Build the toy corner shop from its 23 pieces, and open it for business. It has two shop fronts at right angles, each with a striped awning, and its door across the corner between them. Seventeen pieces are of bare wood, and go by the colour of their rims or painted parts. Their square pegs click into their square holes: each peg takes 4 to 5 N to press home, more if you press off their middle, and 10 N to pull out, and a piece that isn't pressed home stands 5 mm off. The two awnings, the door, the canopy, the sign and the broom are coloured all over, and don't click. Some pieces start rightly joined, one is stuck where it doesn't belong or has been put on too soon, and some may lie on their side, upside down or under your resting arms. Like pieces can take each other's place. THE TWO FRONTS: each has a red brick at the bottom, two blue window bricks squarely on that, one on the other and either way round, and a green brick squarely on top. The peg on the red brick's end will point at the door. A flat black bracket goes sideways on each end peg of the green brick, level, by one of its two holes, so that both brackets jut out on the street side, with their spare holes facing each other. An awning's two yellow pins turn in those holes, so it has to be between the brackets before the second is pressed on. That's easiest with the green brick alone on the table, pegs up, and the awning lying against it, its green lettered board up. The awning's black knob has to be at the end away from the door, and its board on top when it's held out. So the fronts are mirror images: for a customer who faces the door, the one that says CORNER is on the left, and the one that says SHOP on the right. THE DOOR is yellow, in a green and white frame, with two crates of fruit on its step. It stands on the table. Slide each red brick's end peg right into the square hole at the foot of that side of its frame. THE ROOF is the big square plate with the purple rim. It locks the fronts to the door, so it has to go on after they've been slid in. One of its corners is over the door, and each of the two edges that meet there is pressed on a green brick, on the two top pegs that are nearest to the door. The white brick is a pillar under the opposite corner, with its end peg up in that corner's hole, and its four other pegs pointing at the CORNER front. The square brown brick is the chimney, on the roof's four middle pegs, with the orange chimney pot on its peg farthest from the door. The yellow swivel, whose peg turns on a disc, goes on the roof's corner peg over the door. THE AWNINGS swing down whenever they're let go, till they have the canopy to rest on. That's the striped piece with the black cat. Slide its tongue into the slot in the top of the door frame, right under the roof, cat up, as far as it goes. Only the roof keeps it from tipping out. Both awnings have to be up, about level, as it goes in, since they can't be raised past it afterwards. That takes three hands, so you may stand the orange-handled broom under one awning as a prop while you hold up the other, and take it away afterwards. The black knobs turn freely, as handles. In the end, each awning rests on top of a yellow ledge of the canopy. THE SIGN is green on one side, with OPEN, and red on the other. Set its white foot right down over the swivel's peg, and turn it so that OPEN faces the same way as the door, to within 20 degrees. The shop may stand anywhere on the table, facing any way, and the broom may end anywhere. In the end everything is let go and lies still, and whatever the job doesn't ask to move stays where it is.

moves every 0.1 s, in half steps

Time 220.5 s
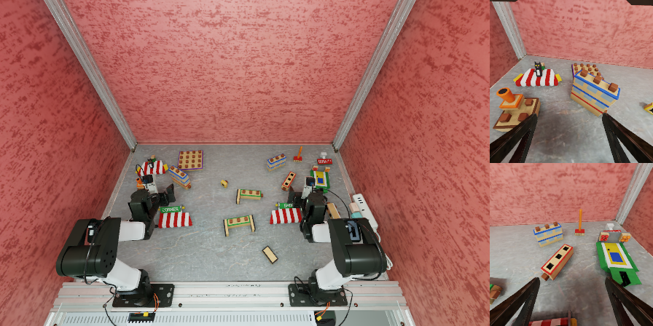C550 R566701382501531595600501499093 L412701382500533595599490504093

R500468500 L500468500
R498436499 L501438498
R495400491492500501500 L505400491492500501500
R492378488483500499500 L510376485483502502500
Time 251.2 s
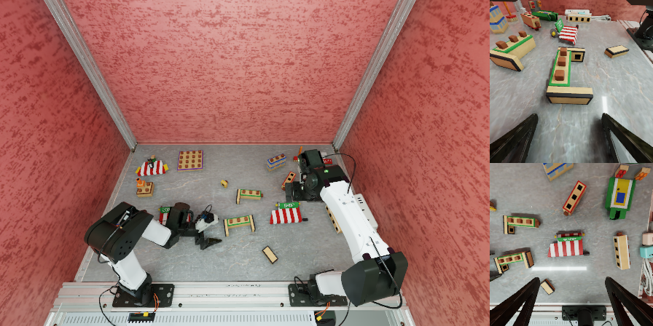C550 R555676354500595532600499501093 L478721340587546518521497402092

L535482508510508491500
L533484507506506492500
L535486508505506494500
L535488505504506493500
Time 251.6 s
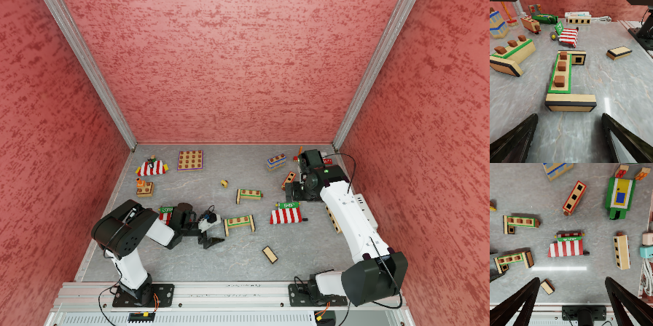C550 R555676354500595532600499501093 L480722341587545519521500402092

L533490504502506494500
L530490502502506494500
L526490500501506496500
L520490498501506496500
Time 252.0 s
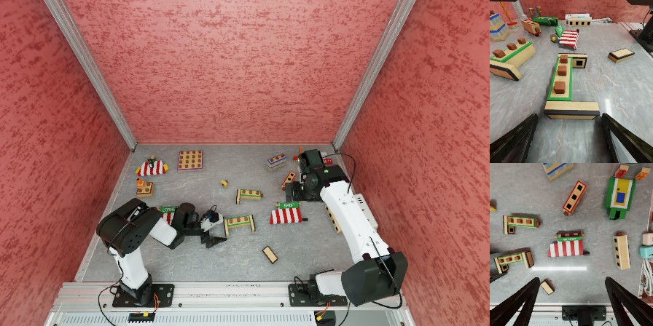C550 R555676354500595532600499501093 L483722342588544519521500402092

L517490498501506496500
L517490498501508498500
L515492497501508498500
L515492497501508498500
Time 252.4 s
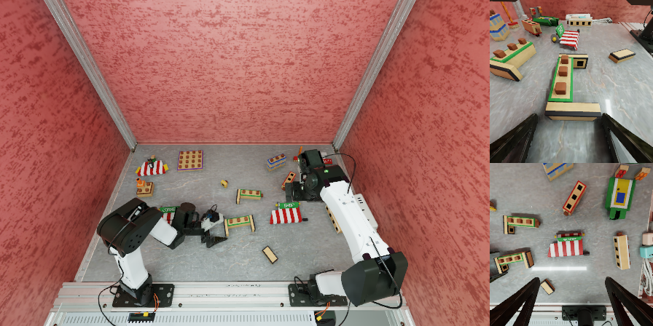C550 R555676354500595532600499501093 L483722342588544519522500402092

L514492496500508497500
L514492496500508497500
L514490496500508497500
L515492494500508497500
L515492494500508497500
L514492496500508497500
L514492496500508497500
L514490496501508498500
L515488494500508497500
L514490496500508497500
L514488496503508497500
L514488496501508498500
L514490496500508497500
L514490496500508497500
L514488496500508497500
L515488494500508497500
L515488494503508497500
L515490494500508497500
L515490494500508497500
L515488494503508497500
L514488496503508497500
L514488496501508496500
L515488494501508496500
L515488494503508497500
L515488494500508497500
L515488494501508496500
L514488496503508497500
L515488494501508496500
L515488494501508496500
L515490494500508497500
L515490494500508497500
L515488494501508496500
L514488496503508497500
L515490494501508498500
L515490494500508497500
L514488496501508496500
L515488494501508496500
L515488494500508497500
L515488494501508496500
L514488496501508496500
L514488496501508496500
L515488494501508496500
L515488494501508496500
L515488494500508497500
L515488494501508496500
L515488494501508496500
L515490494500508497500
L515488494500508497500
L515488494501508496500
L515490494501508496500
L515488494501508496500
L514488496500508497500
L515488494501508496500
L515488494501508496500
L515490494500508497500
L515488494500508497500
L515488494501508496500
L515490494501508496500
L515488494501508496500
L514488496500508497500
L514488496500508497500
L514488496500508497500
L515488494501508496500
L514488493500508497500
L512490495503508497500
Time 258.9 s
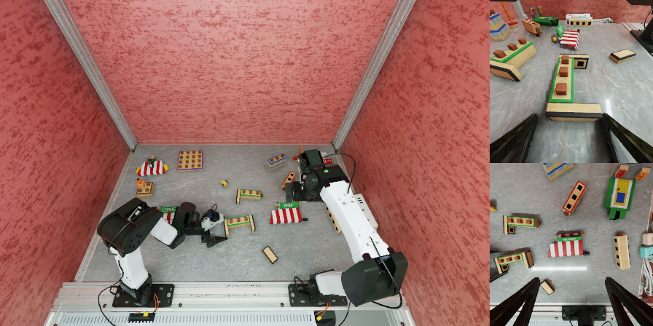C550 R555676354500595532600499501093 L483722342588544519522500402092

L512490495503508497500
L512490495503508497500
L512490495501508496500
L512490495501508496500
L511490493501506496500
L511490493501506496500
L511490493503506497500
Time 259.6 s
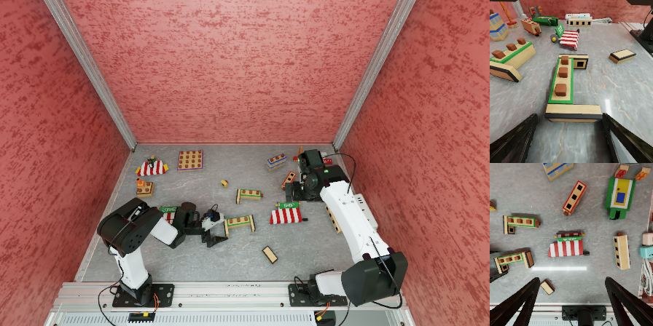C550 R555676354500595532600499501093 L483722342588544519521500402092

L509490495503506497500
L509490495503506497500
L508490496503506497500
L508490496501506496500
L508490496501506496500
L508490496501506496500
L508490496501506496500
L508490496503506497500
L508490496503506497500
L508490496
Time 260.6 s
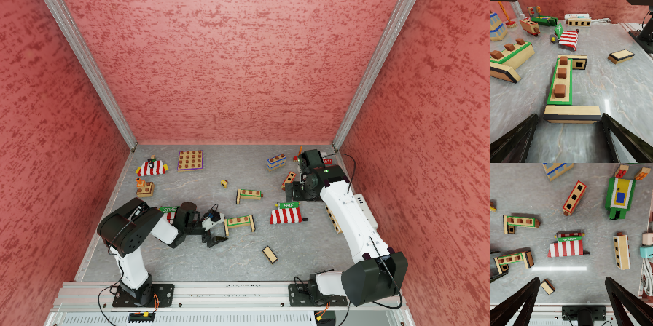C550 R555676354500595532600499501093 L484722342588544518520499402092

L507490495
L505490497
L505490497
L505490497
L505490497
L505490497
L505490497
L504490498
L504492501
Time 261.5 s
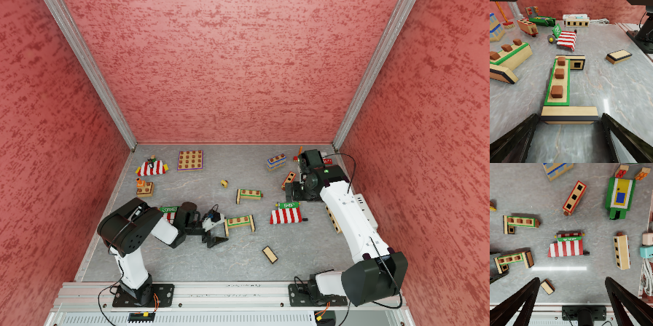C550 R555676354500595532600499501093 L484721341588544516519499402092

L503492503
L503492503
L503492503
L503492503
L502492504
L502492504
L502492504
L502492504
L502492504503500497460
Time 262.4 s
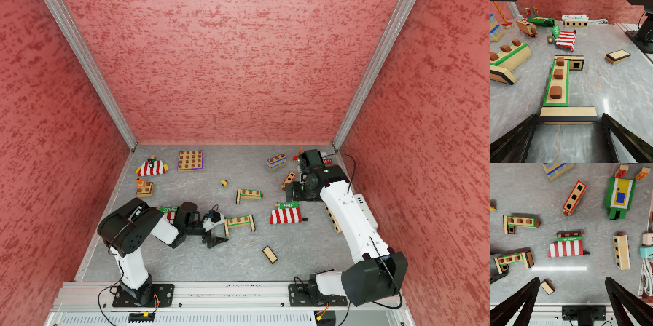C550 R555676354500595532600499501093 L484721341589543516518499402083

L502492504501500498460
L502492504501500498476
L502494504503498500488
L502494504503498500488
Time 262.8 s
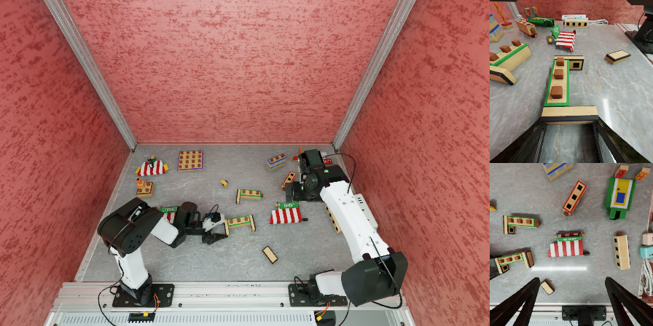C550 R555676354500595532600499501093 L484721341589543516518499402063

L502494504503498500488
L501494506
L501494506
L501494506
L501494506
L501494506
L501494506
L499494504
L499494504
L500496503
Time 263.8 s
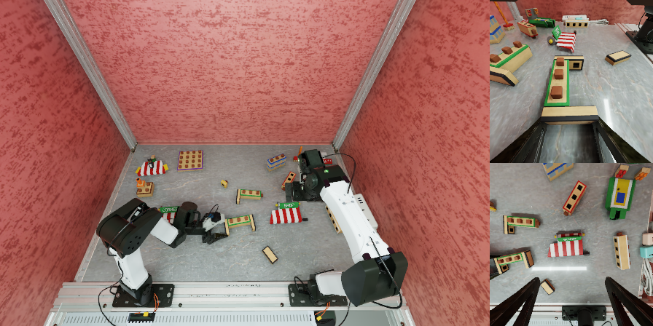C550 R555676354500595532600499501093 L484721341589543517518500402063

hold
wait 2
R488500505506498508500 L500468500
R475500511512496517500 L500438500
R475500511512496517500 L502440501
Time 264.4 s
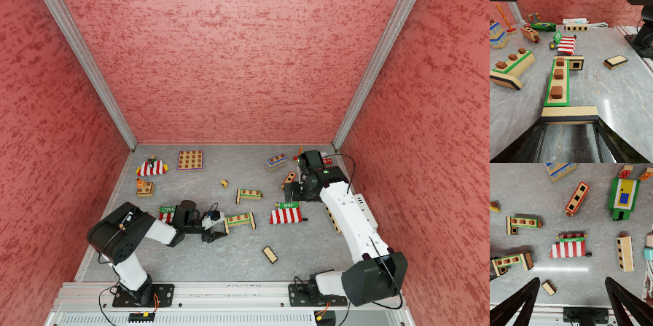C550 R553677355497594533600503502093 L485714342589542518519502402063

R469492513516494524500 L501438506508504496490
R462484518521492531500 L495448503511506499490
R463484516521492531500 L493454499513508500490
R456478518526488535494 L495436503527512496490
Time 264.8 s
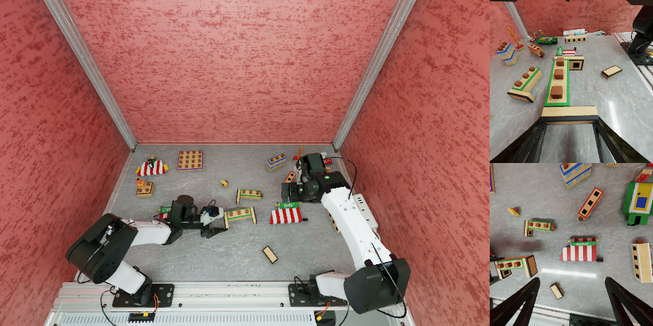C550 R548677356484591539599515507091 L485704343590539519517510402063

R451472522530486538494 L495430509535514495490
R446466521535482542494 L490430509542514496490
R444458521538478545500 L489426507546516494490
R442450519539476543500 L488426505549516494490
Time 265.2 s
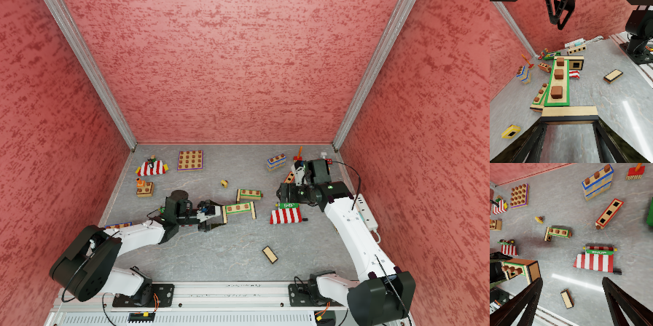C550 R542675357465580548594532516085 L484693344592532522512530405063

R440444515541472545500 L489426504551516495490
R443440510544470541500 L489428501552516497490
R446438502544468541500 L487426500552514497490
R449434496545466537495 L486430498552514497490
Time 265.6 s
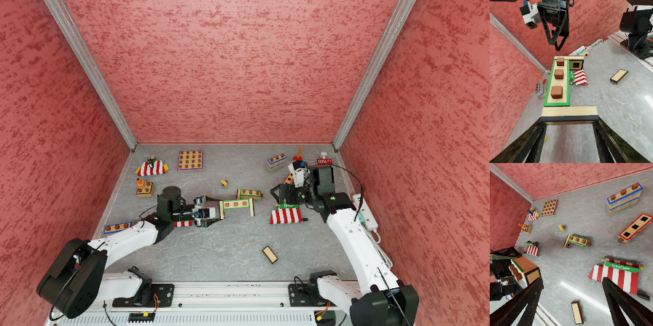C550 R534670357444563554583545532083 L482682344594524523507554416063

R451432490546464536495 L485432496552512497490
R453432482548464532495 L487432494554512498490
R456432474548462532500 L485432493554510498490
R461432465551462529500 L484432492555510499490
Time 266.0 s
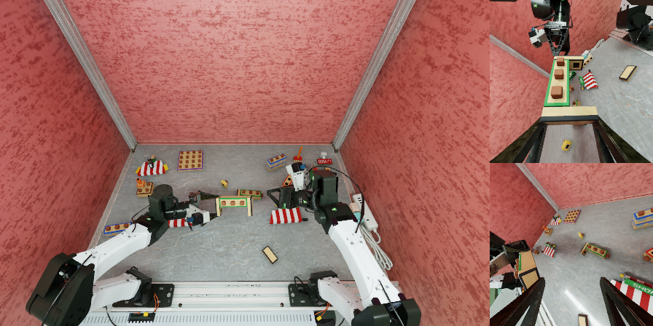C550 R528664354427544553569550552078 L480671343596516524505574433063

R464432462551460527500 L484434492554508501490
R467438452550458524500 L485438490554508501490
R468440445552458522500 L486442488553508502490
R472448437551458519500 L487446487551506501490
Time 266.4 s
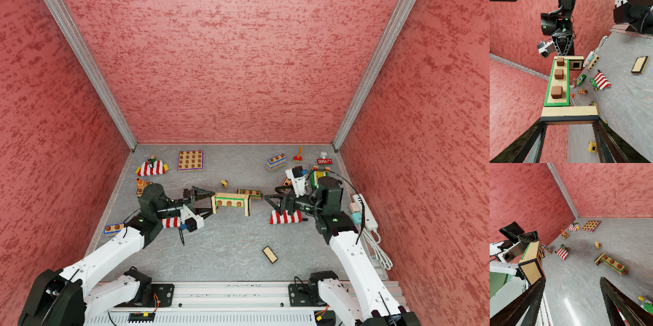C550 R524658347415525546552546572078 L478661341597509524503590456063

R473452433553458518500 L487448487551506501490
R474458429553456515500 L499462492546504502490
R476466428551458514500 L508474496540502502490
R484472445541468510500 L512484502530500502490
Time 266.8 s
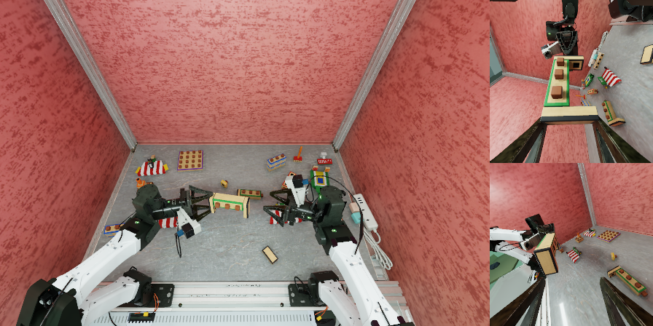C550 R520655338406510532534534588078 L478657338597505523501597475063

R482476453536474507500 L515494507521498499490
R477478462530478504500 L518502513511498499490
R474486463526482503500 L520510517506496499490
R480492471520486504500 L516516518
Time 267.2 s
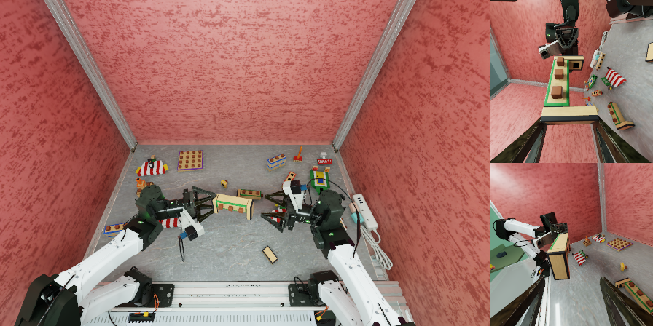C550 R516653333403504523523524594078 L481656338598503521501598482063

R483494483516492503500 L509512518
R484494494513496503500 L503510515
R482494500509500502500 L501510514
R483498504507502501500 L503512513
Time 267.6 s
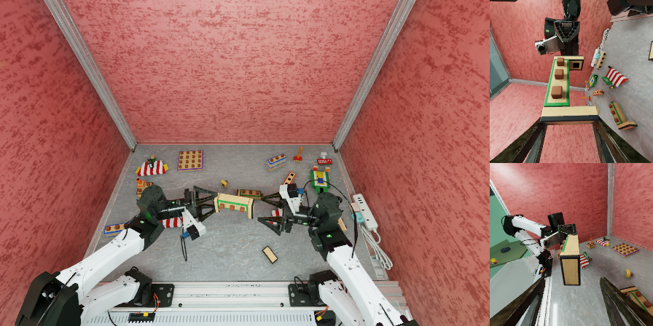C550 R513652330402502518518519596078 L481656338598503522501599483063

R484500510504504501500 L501512511
R490500512504506501500 L501514511
R494498513504506501500 L501514511
R499496510504506501500 L501514511
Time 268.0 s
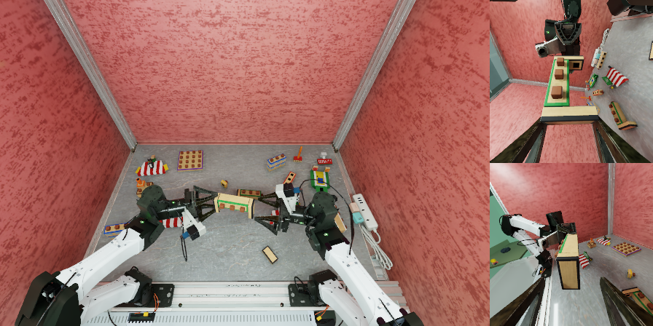C550 R511653331402503518518521596078 L481656338598503522501599483063

R499496507504506501500 L501514511
R501494506504504501500 L501514511
R501494506504504501500 L501512511
R502494504504504501500 L501510506
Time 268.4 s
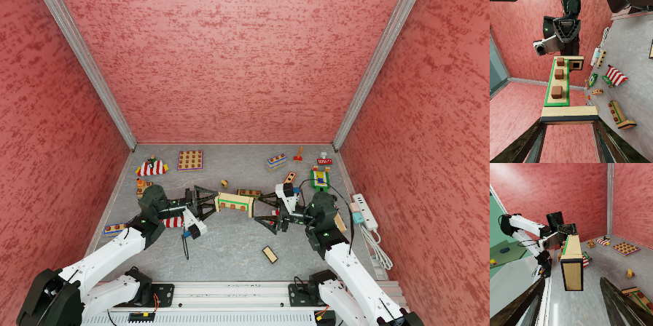C550 R511653331402503518519521596078 L482657340597503523501598483063

R502494504504504501500 L500506503
R502494504504504501500
R502494504506504502500
R502494504504504501500
R502496504
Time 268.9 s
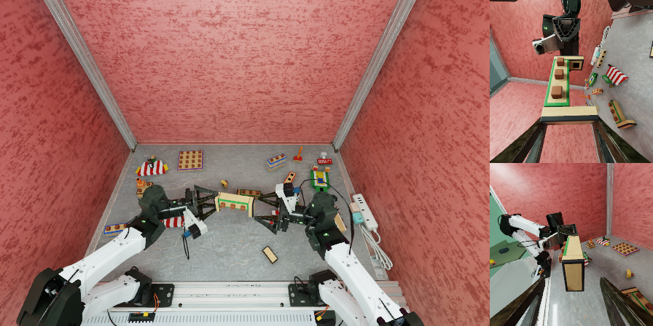C550 R511653331402503519519520596078 L482657340597503523501598483063

R500496503
R500496503
R500496503
R500496503
R502496501
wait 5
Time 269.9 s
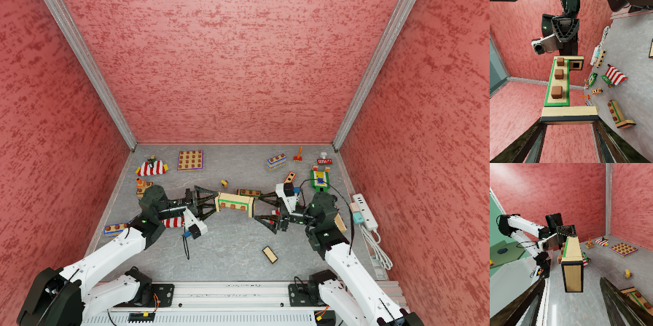C550 R512653332402502520520520596078 L482658340597503523501598482063

hold
hold
hold
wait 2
R490498499501500498500
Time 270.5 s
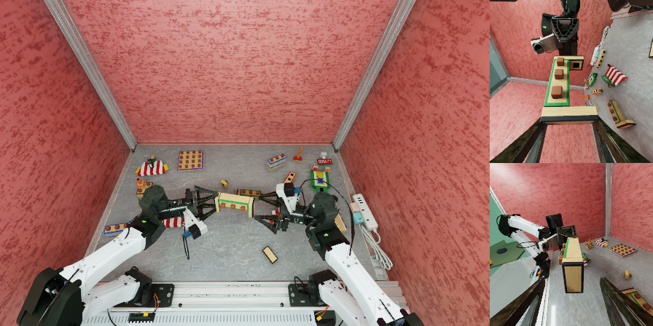C550 R511652332402502520520519596078 L482658340597503523501598482063

R480496499503500497500
R476496501
R478494505503502497500
R480494512
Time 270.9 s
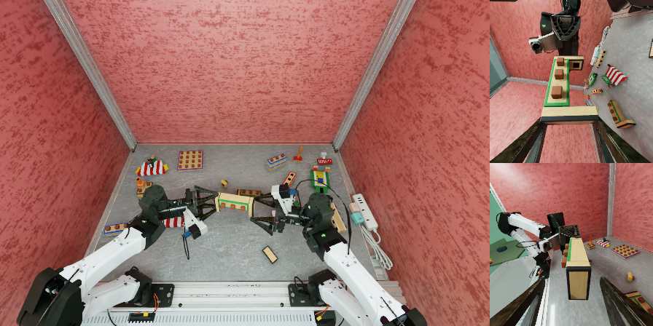C550 R508653330402503519519517597078 L482658340597503523501598482063

R483492512
R483492512
R483490512
R481488510
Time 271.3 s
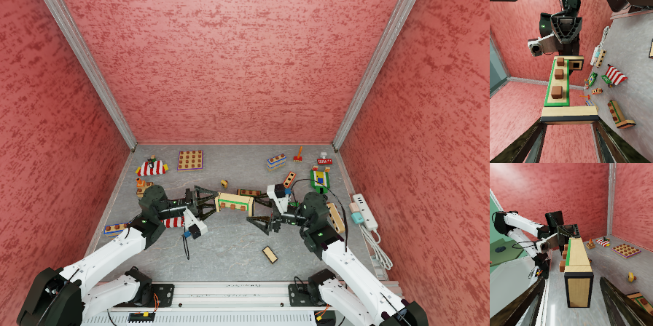C550 R505654331402504519520518596078 L482658340597503523501598482063

R483486512
R483484512
R481484510
R481482510
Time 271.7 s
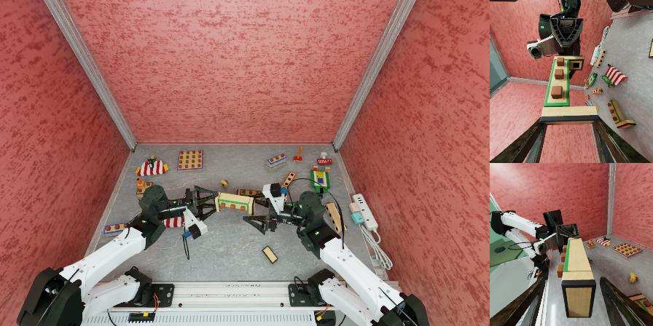C550 R503654332402505520520519596078 L482658340597503523501598482063

R481482510
R481482510506502502500
R481482510506502502500
R487482510
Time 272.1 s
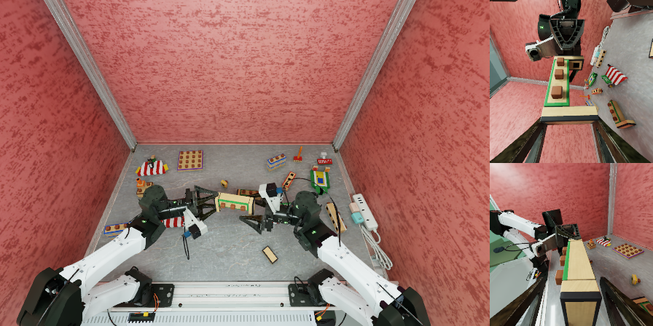C550 R500655332402505520520519596078 L482658340597503523501598482063

R492480509
R496480507
R495480506
R496480505
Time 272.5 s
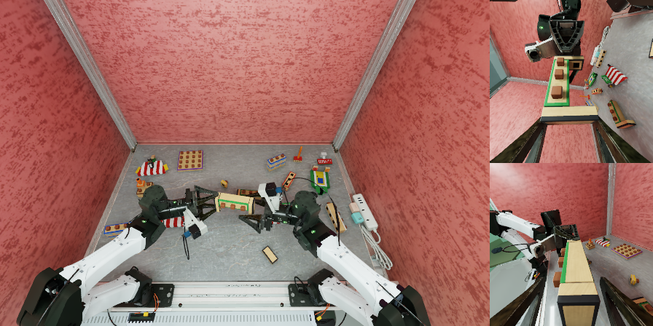C550 R500654333402505521521518596078 L482658340597503523501598482063

R495482503
R495482503
R495482503
R496482505
R496482505
R496482505
R495482503
R495482503
R496486502
R497490503
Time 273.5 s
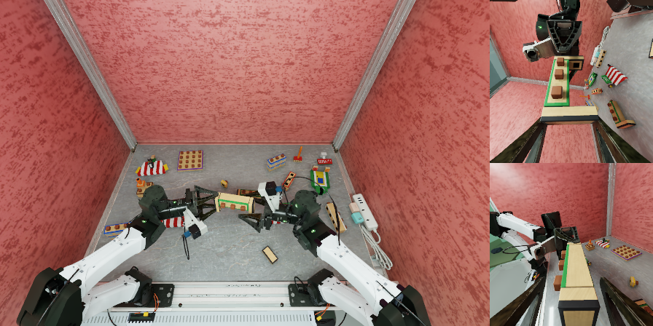C550 R500653333402504521521517596078 L482658340597503523501598482063

R497492503
R497492503
R497492500
R497490500
R499492502
R499492502
R499492502
R497490500
R497492500
R499492502
R499492502
R497492500
R497492500
R499492502
R499494502
R497494500
R499494502
R499494502
R499494502
R497494500
R497494500
R499494502
R499496502
R497496500
R497496500
R497496500
R498496499
R498496499500500500460
R500496500500500500460
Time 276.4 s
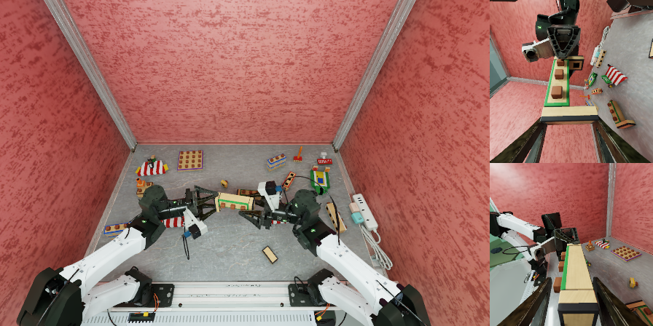C550 R499653333402504521521517596051 L482658340597503524501598482063

R500496500500500500471
R500496500500500500486
R500496500500500500487
R500496500500500500487
hold
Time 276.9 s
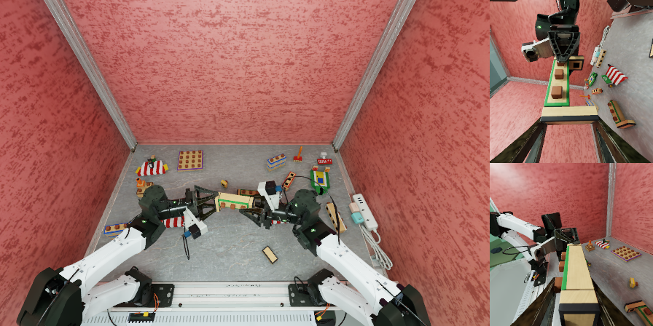C550 R499653333402504521521517596043 L482657340597503524501598482063

hold
hold
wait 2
R502496501 L494502511500494500490
R505494504502502501490 L489504519500490500490
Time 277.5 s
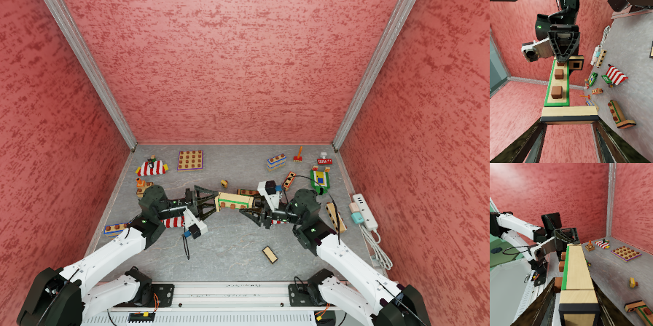C550 R499652333402504521521517596043 L482657340597503524501598483063

R506492505503504503490 L483506527499484502490
R509490505503504503490 L480508533497480500490
R509488505505504504490 L474510541496476502490
R513486506506506502490 L469512550496470502490
